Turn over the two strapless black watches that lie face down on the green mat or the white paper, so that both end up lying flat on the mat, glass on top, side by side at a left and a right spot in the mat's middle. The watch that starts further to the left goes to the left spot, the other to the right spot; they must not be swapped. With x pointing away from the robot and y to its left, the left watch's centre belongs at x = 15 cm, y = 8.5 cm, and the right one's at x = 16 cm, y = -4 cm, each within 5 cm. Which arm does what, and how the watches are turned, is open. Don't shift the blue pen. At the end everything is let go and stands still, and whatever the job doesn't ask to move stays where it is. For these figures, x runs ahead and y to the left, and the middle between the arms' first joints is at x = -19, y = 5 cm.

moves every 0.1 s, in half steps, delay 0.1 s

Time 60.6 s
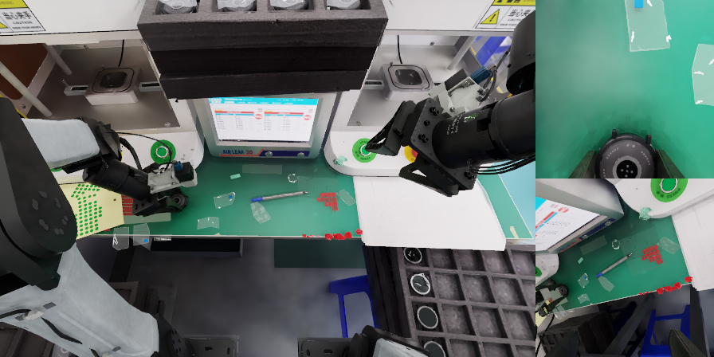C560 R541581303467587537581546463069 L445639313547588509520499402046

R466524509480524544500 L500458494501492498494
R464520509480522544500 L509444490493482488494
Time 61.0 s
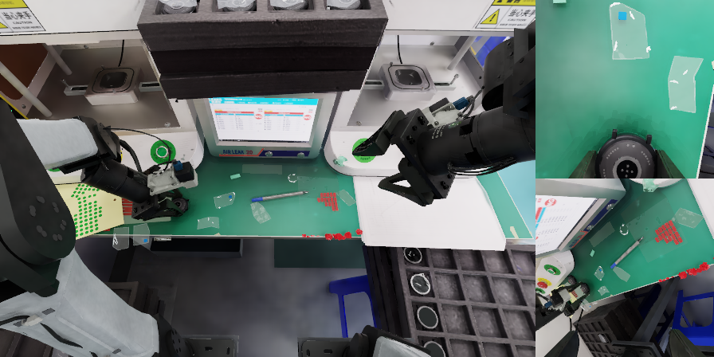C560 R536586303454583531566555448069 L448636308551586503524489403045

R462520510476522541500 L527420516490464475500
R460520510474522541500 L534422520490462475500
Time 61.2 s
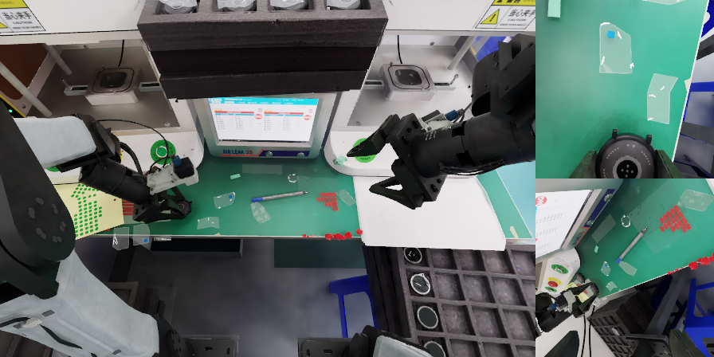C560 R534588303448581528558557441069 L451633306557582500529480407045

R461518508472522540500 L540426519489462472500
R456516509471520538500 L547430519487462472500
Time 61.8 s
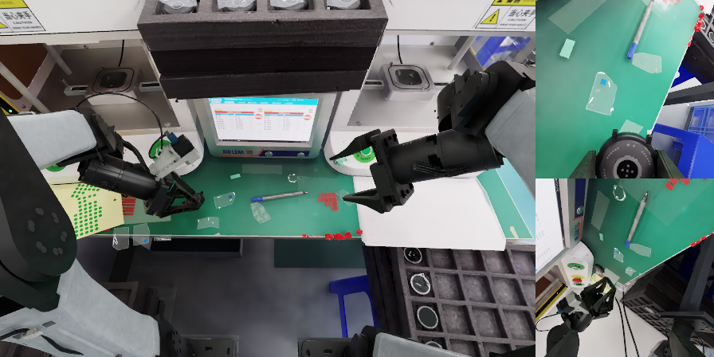C560 R527595303433571519532552421069 L461623306572569504547455424045

R452514508465520536500 L565442503477462465500
R452512508466522534500 L567444506477460465500
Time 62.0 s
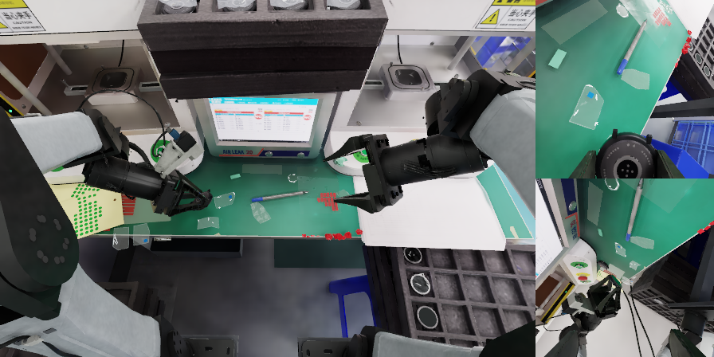C560 R524597304428568516525547415069 L466620306577564505550446432046

R452512508464522534500 L566446508477460463500
R453508506462522533500 L566446508475460462500
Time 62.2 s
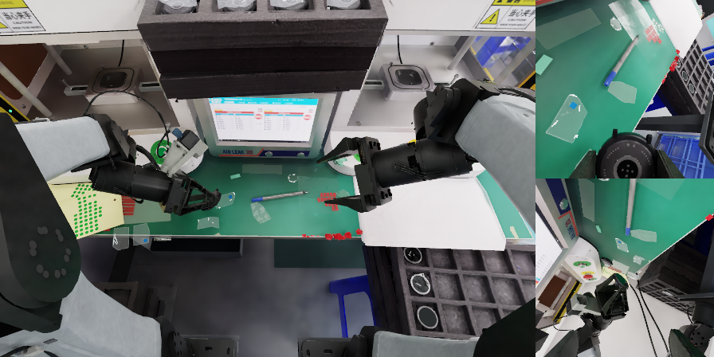C560 R521599304424564514517541410069 L471619305581559508551437441046

R452508508461522535500 L566446508473460462500
R450508507460522533500 L567444506471462461500
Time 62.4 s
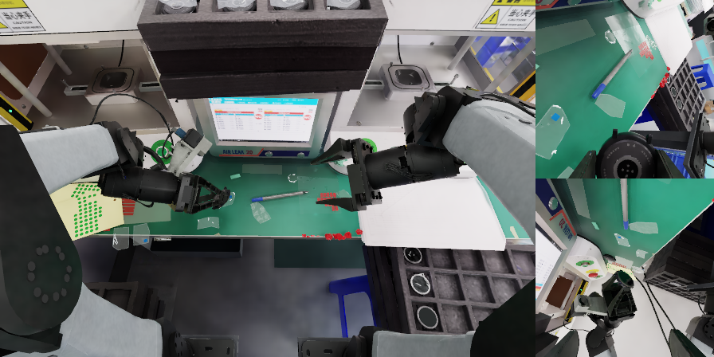C560 R518601304421560513510534406069 L476617306584553513552431450046

R449504505458524532500 L566444501468462458500
R456500502463520527500 L566446500464462457500
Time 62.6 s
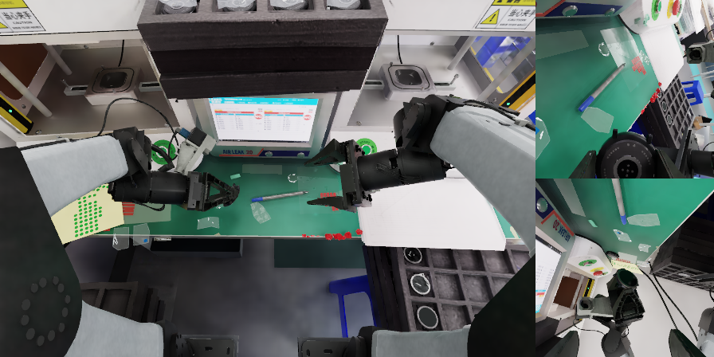C560 R514602305418556512503526404069 L481615307586548519551425457046

R464494503469516523500 L564448495458464455500
R474492503479512517500 L546456490459472462500
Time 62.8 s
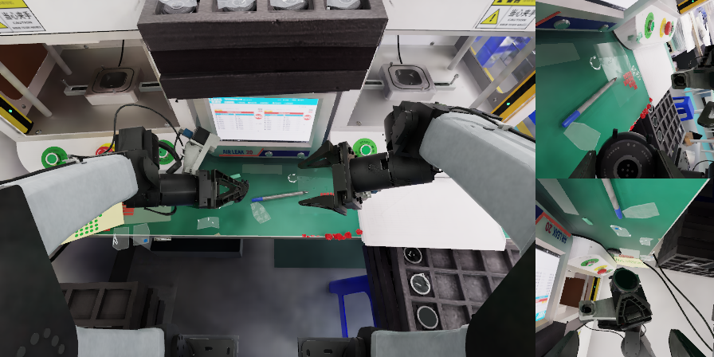C560 R511603305416552512498518402069 L486613308587541526548421463046

R476496504486506513500 L539464488456476465500
R475500501491504510500 L533472492463478469500
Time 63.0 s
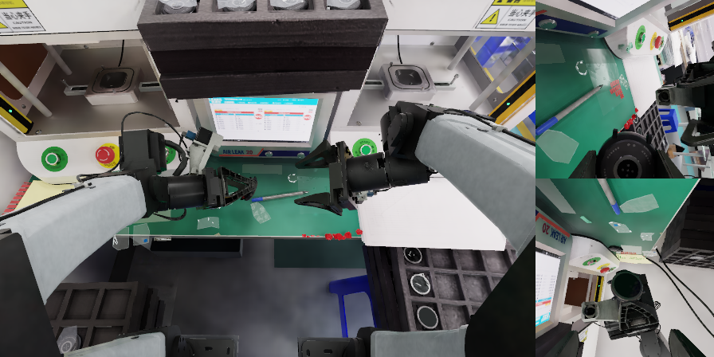C560 R510603305415551512494513401069 L490611308589536530544414473046

R475500501493502509500 L531472492468480473500
R480498499494502507500 L523476492469484477500
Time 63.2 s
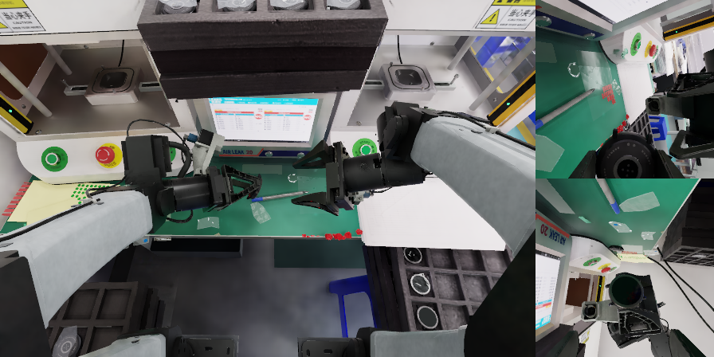C560 R509604306414550512494512401069 L493610308589531533539410479046

R481496501496502507500 L518480495471484478500
R481494501498500506500 L516482500477482479500
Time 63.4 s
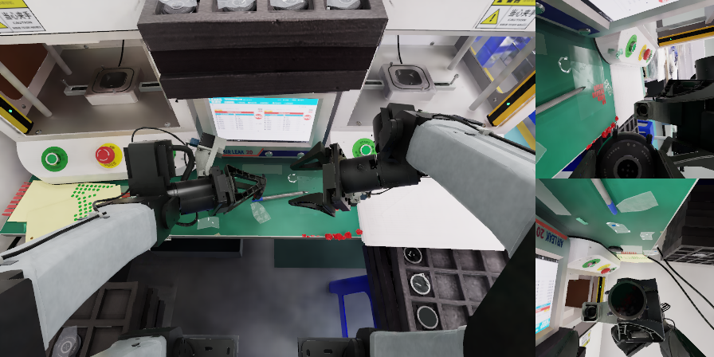C560 R508604306414550511493511401069 L495609308590528534534407487046

R482494499498500506500 L516484500476480481500
R484492500500500506500 L512488501476480483500
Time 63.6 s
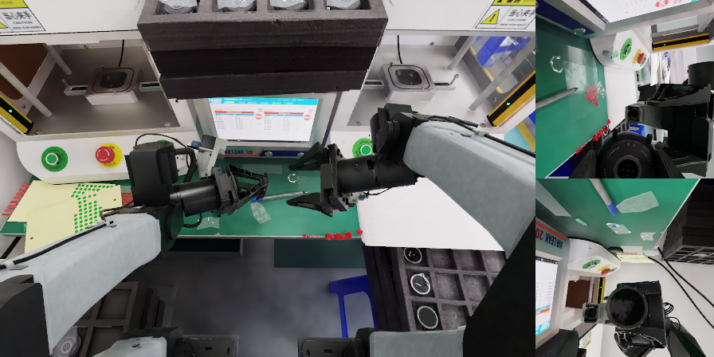C560 R507605306414550511493510401069 L496608308590525536529405492046

R488490499500500506500 L509488505477480485500
R488488499500500506500 L506488508479480484500
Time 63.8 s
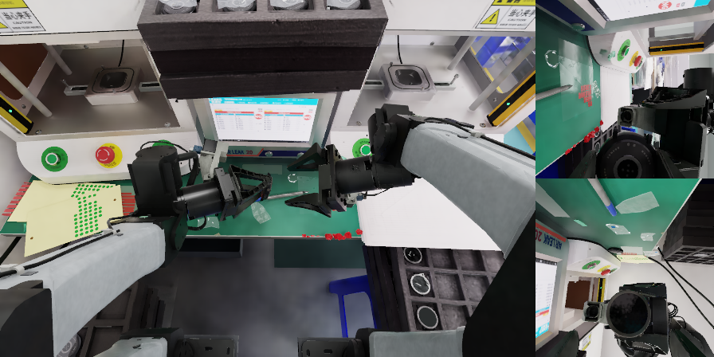C560 R506606306414550511493510401069 L498608307590523538525403499046

R490486499502500507500 L504488509488484491500
R490486499503498505500 L498490508491488495500
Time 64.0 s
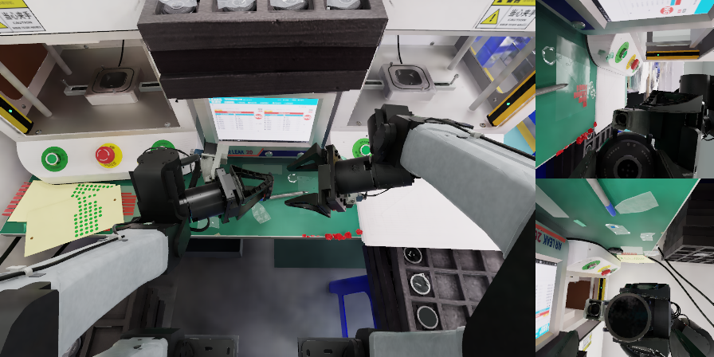C560 R506606306414550511492509401069 L499607307589521540521402504046

R490486499 L496492507496492499500
R492486500 L496488507504494501500
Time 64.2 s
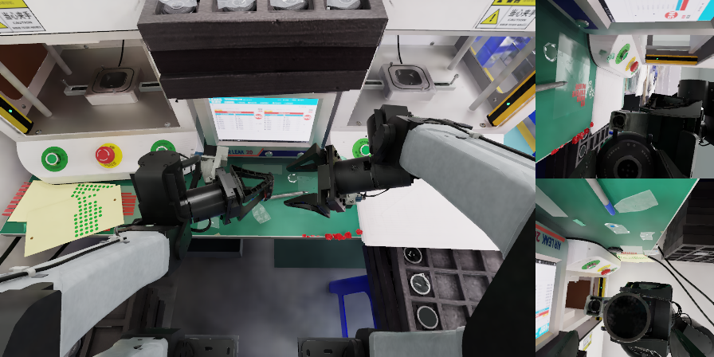C560 R506606306414549511493509401069 L499608308589521541519402508046

R496488501 L498488506506494502500
R498492501 L498488506508496502500
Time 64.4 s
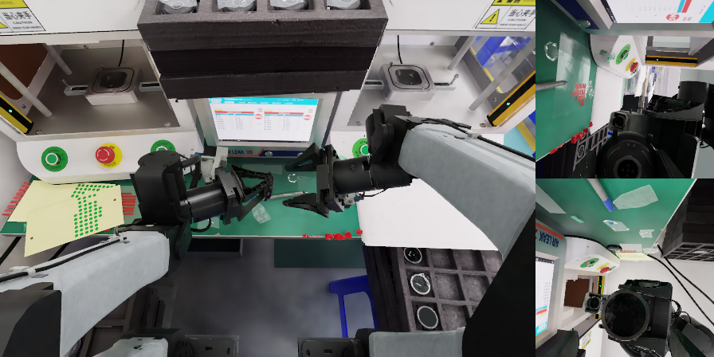C560 R505605306413548511493509401069 L498608308588521542519402510046

R499494502 L499490504508496502500
L499490504506498502500
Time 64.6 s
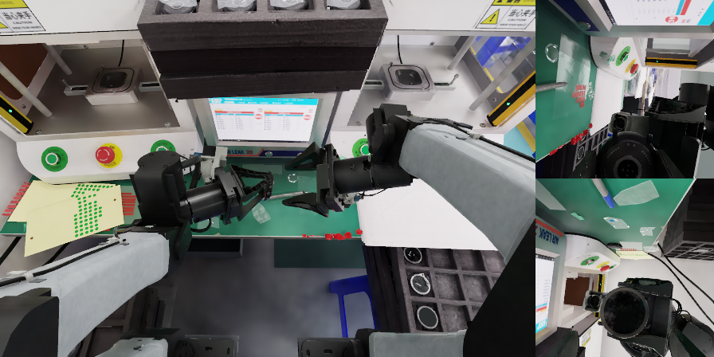C560 R505604306413548511493509401069 L498607308588521543519402509046

L499494502
hold
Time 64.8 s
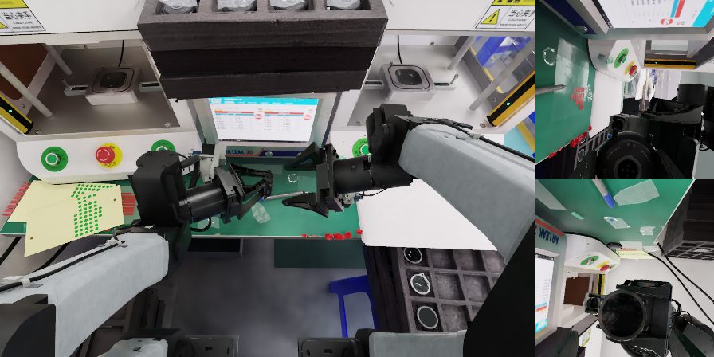C560 R505604306413548511493510401069 L498606308587521544520402508046

hold
hold
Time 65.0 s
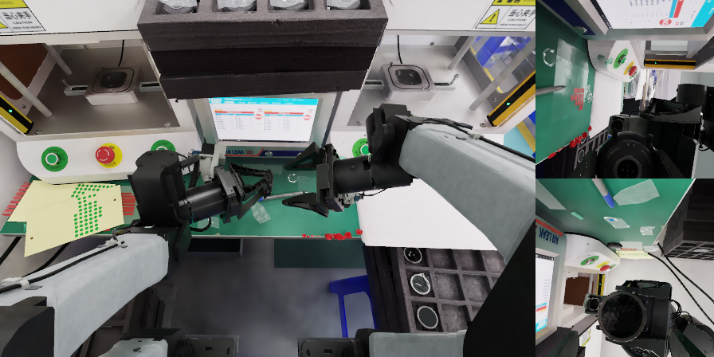C560 R505604306413548511493510401069 L498606308587521544520402508046

R479506507
R458514511
R456520502494502500500
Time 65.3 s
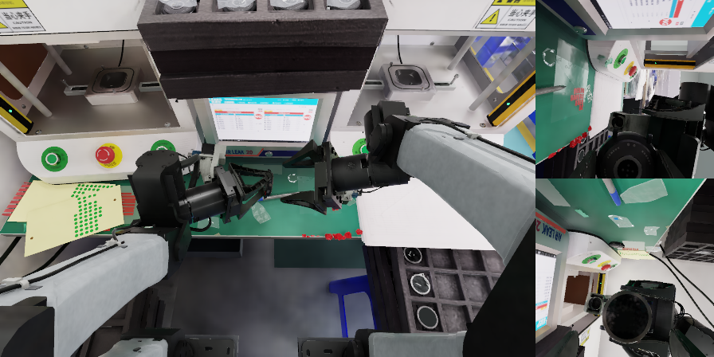C560 R503604308413547512494515401069 L498606308587521544520402508046

R466530489481506501500
R485526488482508499500
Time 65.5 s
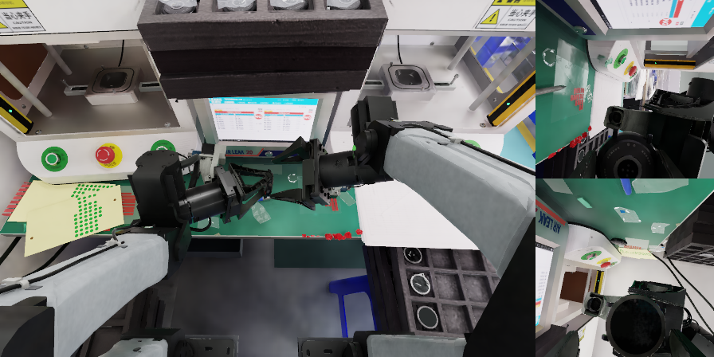C560 R499604309412546512495517402069 L498606308587521544520402508046

R494520490484506498500
R502516492488504497494
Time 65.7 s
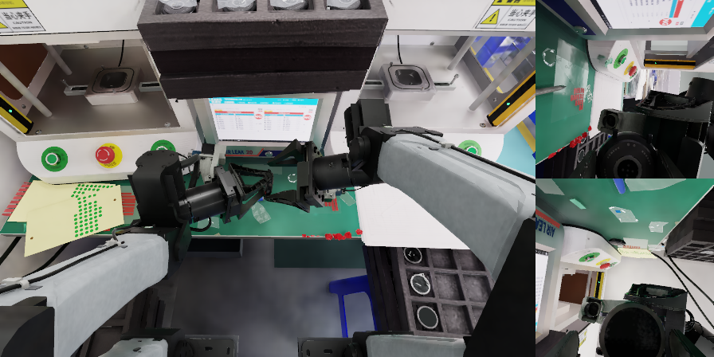C560 R497605308412546512494514401069 L498606308587521544520402508046

R504518495493504496494
R504518495495502496488
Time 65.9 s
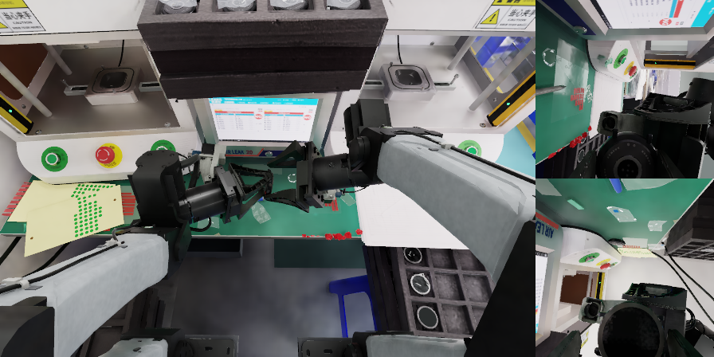C560 R497605308412546512493512401065 L498606308587521544520402508046

R504518493495502496488
R504514495495502496488
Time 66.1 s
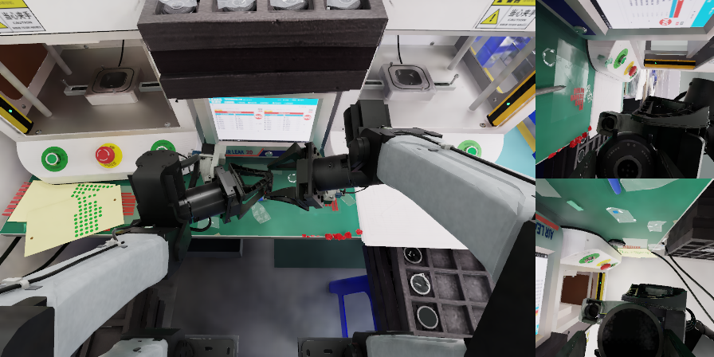C560 R497605308412546512493512401056 L498606308587521544520402508046

R505512497497502497488
R505510497504500493488 L494498500501500504521
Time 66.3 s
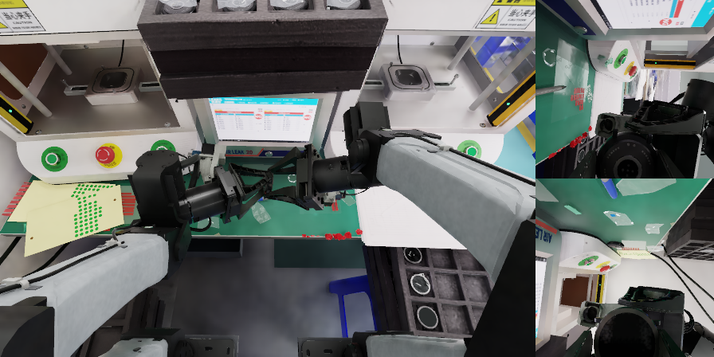C560 R497606307412547511493510401048 L498606308587521544520402508046

R509510498510498486488 L487498501501502511521
R513510497523494475494 L469492506508502525513
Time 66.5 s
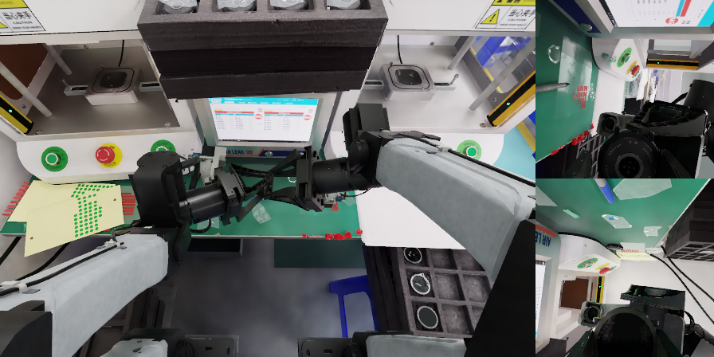C560 R497607307413548511493510401046 L498608307587524543521403512059

R518510497533490470494 L454480516519502538500
R524516494537488464494 L428476528529502545500
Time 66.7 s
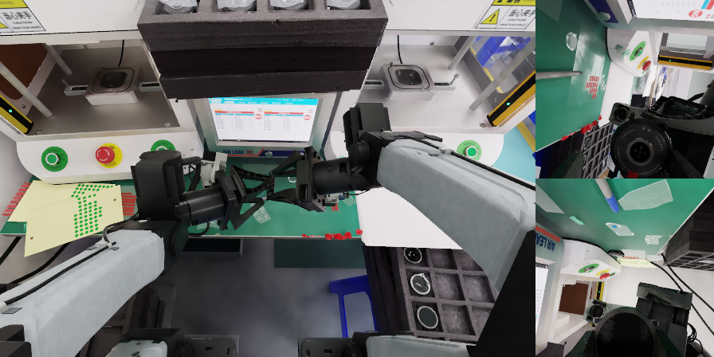C560 R498608307416553513494516401046 L497610305586532539527405519065

R530522496535490462504 L411482536536504551500
R524520496525492470500 L428488536535504541500
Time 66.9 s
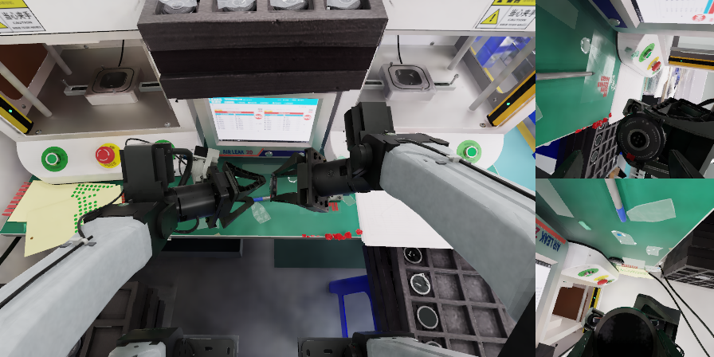C560 R500609306421559517498525403046 L492609305583541538536409519066

R527522501525492468500 L426498536532506544500
R532522505528492464500 L417512529520506547500
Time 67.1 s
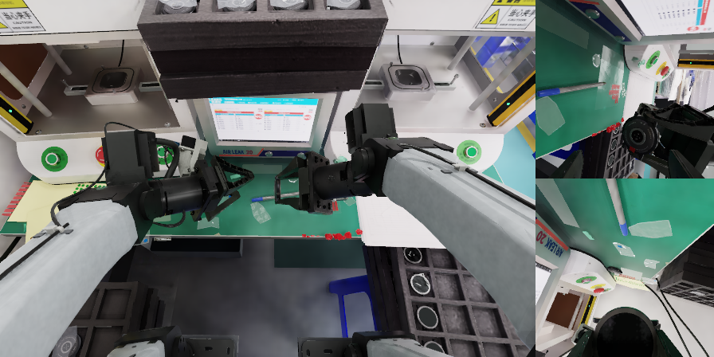C560 R502611306426564519502530405046 L486607307579546540546412512066

R526518505524492471500 L428512528519504538500
R528516512525492468500 L423512531519504543500
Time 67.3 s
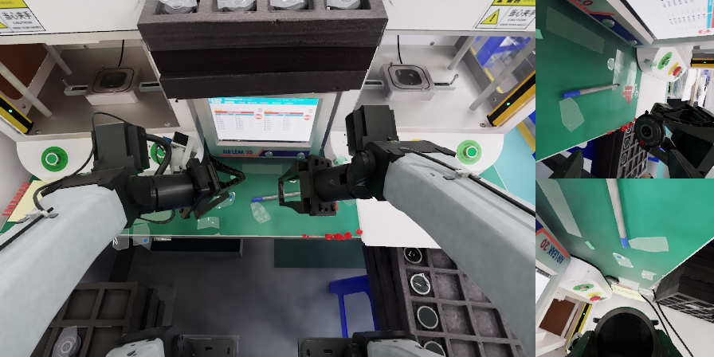C560 R504613306431569522505535407046 L481608308575553540554416510066

R529518514527492464500 L416518525515504545500
R526514511523494469500 L427516524510502538500
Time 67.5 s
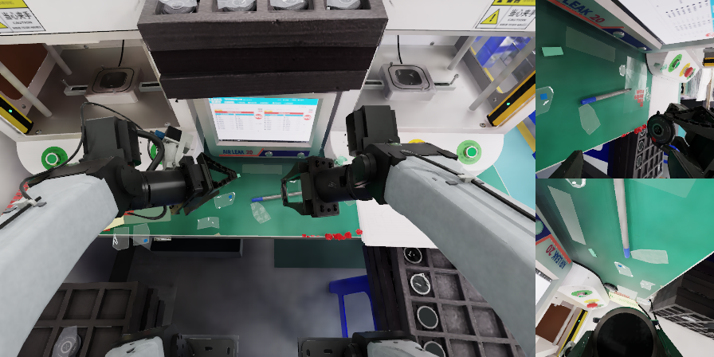C560 R506614307435572525509540409046 L476609309570558541562421506066

R529514514524494465500 L420520526512502541500
R532518519523494461500 L413524524507500543500
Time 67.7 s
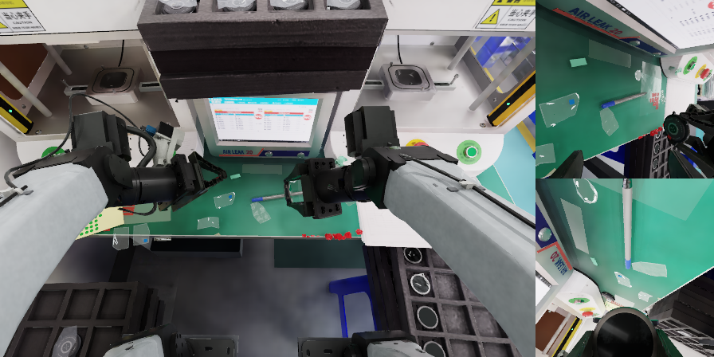C560 R508615307441576528514544411046 L471610310565564542569428504066

R527514516520496466500 L424522521505498536500
R530516519518496464500 L420524520504500538500
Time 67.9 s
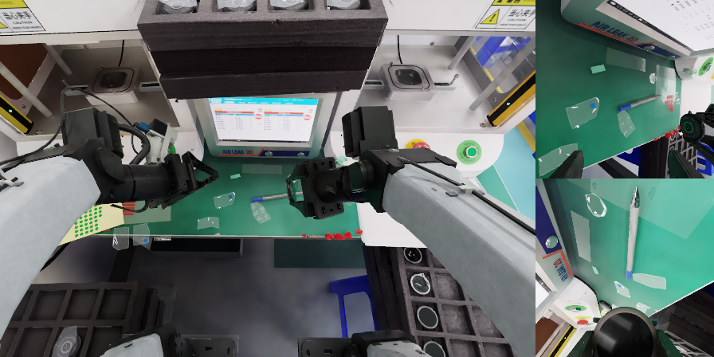C560 R510616309447579531519547414046 L466611312558569543576435502066

R533516522522496458500 L412528519503500542500
R528512520518496465500 L422524518503498536500
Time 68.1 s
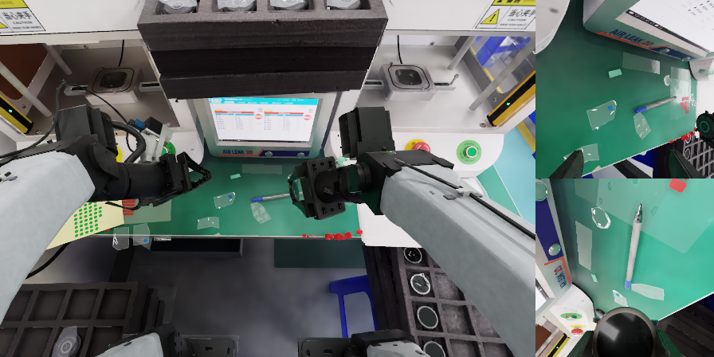C560 R511617310453581534523549416046 L461613312552573543581442501066

R532512521517498461500 L419528515502498540500
R532512525518498457500 L410530517503498542500
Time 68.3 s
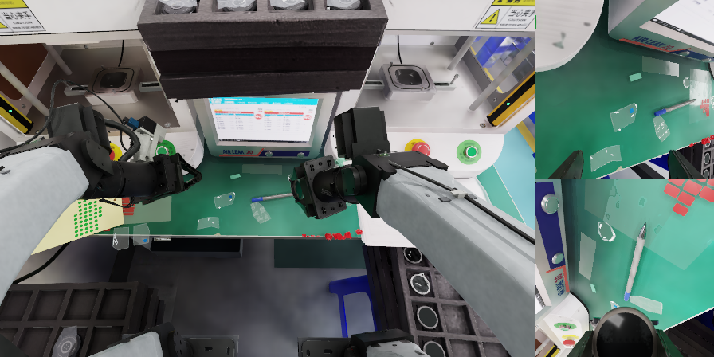C560 R513619311460584537528550418046 L456615313546578543586449500066

R528510520514498462500 L421524518503498536500
R533516522511500459500 L416528518502498540500
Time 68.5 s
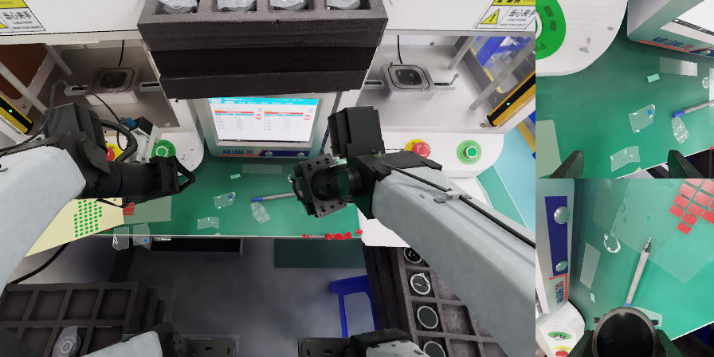C560 R514619313467585541533551420046 L451617314538581543591457500066

R536518527513500454500 L409532521502498544500
R531518523511500461500 L421526518503496536500
